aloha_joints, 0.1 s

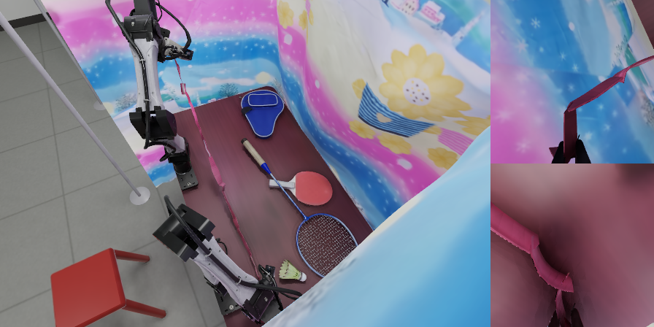R joints -60 64 24 -43 -6 -112, 94 -361 17, 16 -6 -99, 78 -60 16, 6. L joints 73 68 103 -82 -1 111, 68 476 391, 17 67 -72, -53 -55 -64, 6. Camera 17 -389 956, 20 49 -85, 92 -39 0
[1.280, 1.186, 1.796, -1.427, -0.016, 1.940, 0.07, -1.050, 1.121, 0.417, -0.746, -0.099, -1.955, 0.07]

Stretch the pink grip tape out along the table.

[1.280, 1.177, 1.795, -1.422, -0.008, 1.941, 0.04, -1.056, 1.114, 0.417, -0.745, -0.096, -1.958, 0.00]
